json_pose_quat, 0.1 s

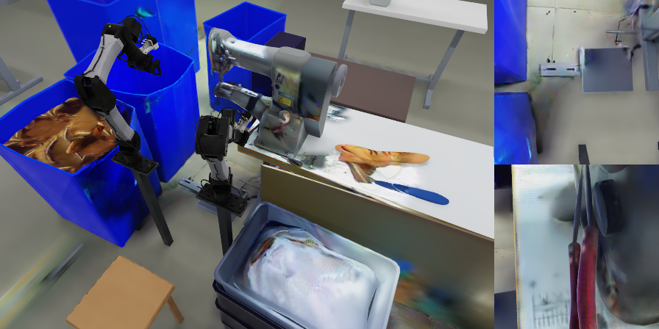R 314 -177 63, 75 -13 -65, -18 -98 0, 16. L 271 267 306, 47 -3 -88, -2 -100 2, 92. Camera -596 -645 1021, 59 30 -75, 45 -89 0
{"right": {"position": [0.314, -0.177, 0.063], "rotation": [0.036, 0.905, -0.080, 0.416], "gripper": 0.016}, "left": {"position": [0.271, 0.267, 0.306], "rotation": [0.012, 0.970, -0.009, 0.244], "gripper": 0.092}}

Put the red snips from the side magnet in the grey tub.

{"right": {"position": [0.277, -0.163, 0.073], "rotation": [0.023, 0.920, -0.040, 0.390], "gripper": 0.009}}
